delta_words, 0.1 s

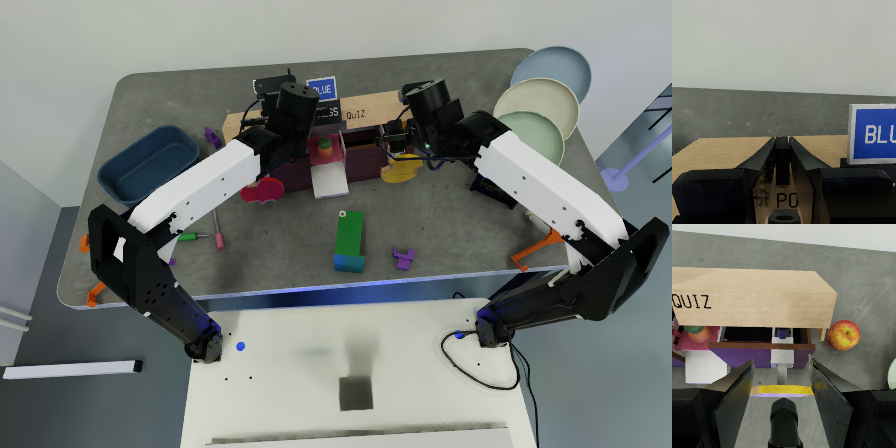R 143 581 524, -14 69 71, 98 0 19, 45. L -111 551 577, -16 38 91, 98 0 18, 12. Camera 819, -1 88 47, 100 1 0

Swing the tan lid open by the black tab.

R right 0 tipaway 0 close 1 L left 6 up 20 away 30 tipnear 4 tipright 1 close 5
